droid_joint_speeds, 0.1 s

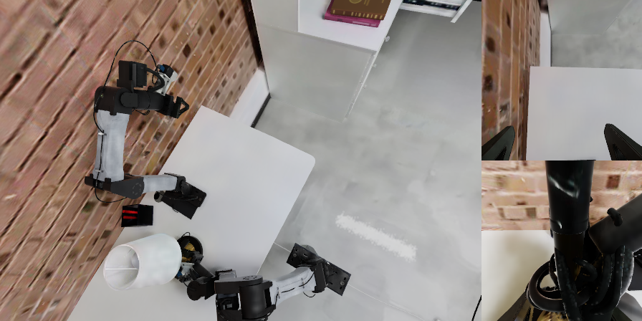R joints 126 127 54 66 38 5, -219 164 84, 3 99 -10, 100 -3 0, 55. L joints 14 77 98 -83 7 12, 276 357 303, 47 -1 -88, 1 -100 1, 92. Camera 99 -188 943, 13 33 -93, 47 -85 -24

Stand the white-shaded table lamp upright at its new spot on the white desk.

[0.00, 0.01, 0.00, 0.05, -0.03, -0.02, 0.40, 0.00, 0.00, 0.00, 0.00, 0.00, 0.00, 0.00]
